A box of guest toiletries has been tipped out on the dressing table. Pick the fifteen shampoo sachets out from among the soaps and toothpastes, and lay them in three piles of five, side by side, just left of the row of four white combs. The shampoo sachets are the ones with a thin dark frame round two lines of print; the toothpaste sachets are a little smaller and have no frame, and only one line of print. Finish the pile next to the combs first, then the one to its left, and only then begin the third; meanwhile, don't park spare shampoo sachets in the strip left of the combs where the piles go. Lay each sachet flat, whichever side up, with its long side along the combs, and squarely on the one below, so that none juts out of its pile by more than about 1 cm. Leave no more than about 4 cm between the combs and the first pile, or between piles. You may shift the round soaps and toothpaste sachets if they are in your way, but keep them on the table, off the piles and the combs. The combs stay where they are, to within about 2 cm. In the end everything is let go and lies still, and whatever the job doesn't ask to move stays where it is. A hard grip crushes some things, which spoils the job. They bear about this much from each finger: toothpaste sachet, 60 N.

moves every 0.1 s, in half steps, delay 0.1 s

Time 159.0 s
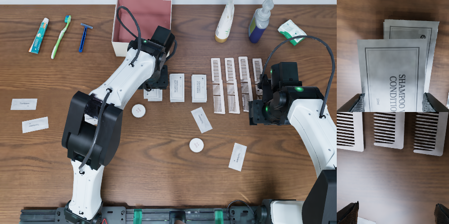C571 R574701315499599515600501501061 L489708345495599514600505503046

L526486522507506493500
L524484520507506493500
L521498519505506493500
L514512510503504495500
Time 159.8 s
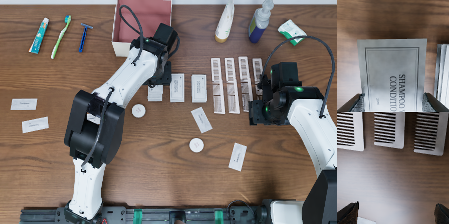C571 R574701315499599515600501501061 L493708349500598519600500500046

L495534485492500501500
L494536487494500501500
L493530485494500503500
L493524485494500503500
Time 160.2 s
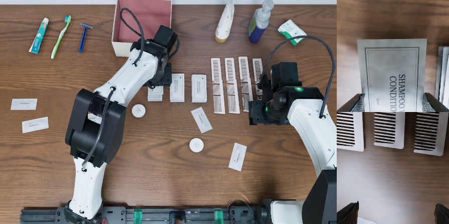C571 R574701315499599515600501501061 L493711349500598519600500500046

L494518487494500503500
L494516487494500503500
L494516487494500503500
L494516487
L494514487
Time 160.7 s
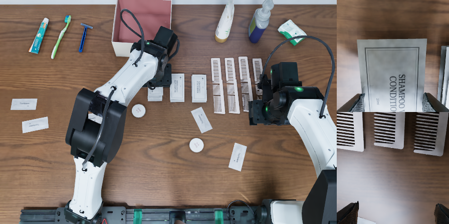C571 R574701315499599515600501501061 L493712348500598518600501500046

L494510491
L497504496
hold
hold
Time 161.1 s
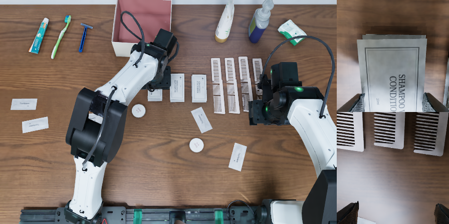C571 R574701315499599515600501501061 L492713347499599516600501500046

hold
L503458508509500494519
L506418513519500491519
L504408511517500491511
L503402508513500494500
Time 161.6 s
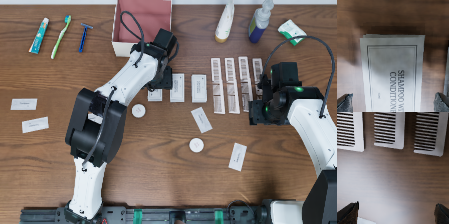C571 R574701315499599515600501501061 L493710348500598519600500500064

L500410500506500497500
L500414500506500497500
L493422485508500497500
L486430468508500497500
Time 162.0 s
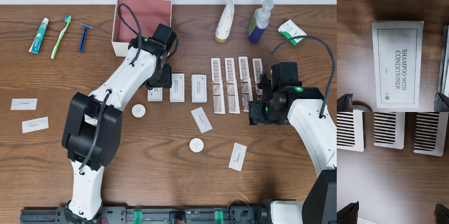C571 R574701315499599515600501501061 L491705344498599514600502500064

L480440453508500497500
L477456449508500497500
L480468453506500497500
L490468475508500497500
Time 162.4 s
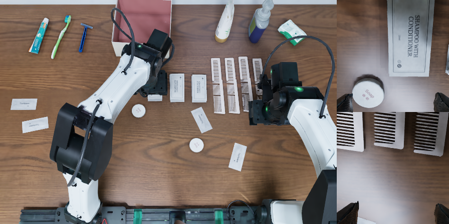C571 R574701315499599515600501501061 L487702335497599512600503499064

L493466483510500496500
L493466485509500494500
L493464483509500494500
L494464487511500494500
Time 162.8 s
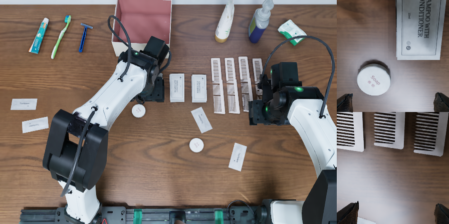C571 R574701315499599515600501501061 L485702331497599512600503499064

L496464490511500494500
L496466489510498496500
L496468490510498496500
L496468490509498494500
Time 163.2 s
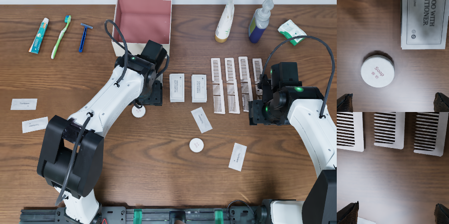C571 R574701315499599515600501501061 L484702328497599512600503499064

L497468496509498494500
L500468502511498494500
L501468506509498494500
L501468506510498496500
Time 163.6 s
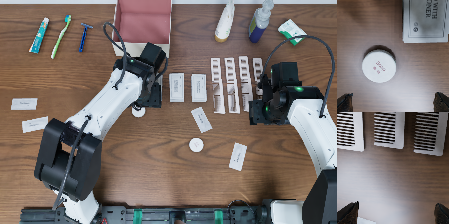C571 R574701315499599515600501501061 L484702327497599512600503499064

L501468506510498496500
L501468506510498496500
L501472506507498495500
L501482504506498497500
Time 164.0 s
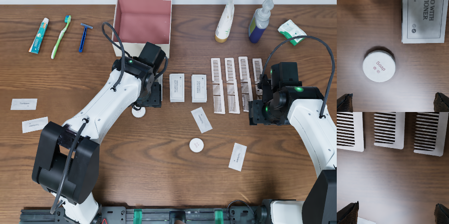C571 R574701315499599515600501501061 L484699328498599515600502499064

L500492502
hold
hold
hold
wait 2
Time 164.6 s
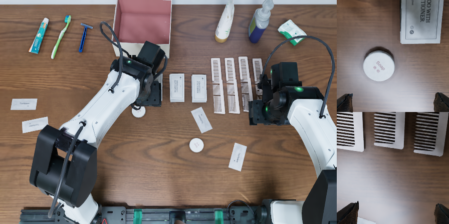C571 R574701315499599515600501501061 L484698328499599516600501499064

hold
hold
hold
hold
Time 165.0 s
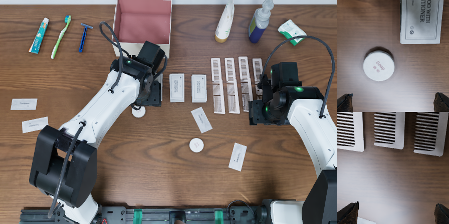C571 R574701315499599515600501501061 L484698328499599516600501500064

hold
hold
hold
hold
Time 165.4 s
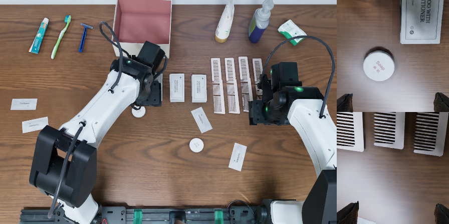C571 R574701315499599515600501501061 L484698328499599516600501500064

done
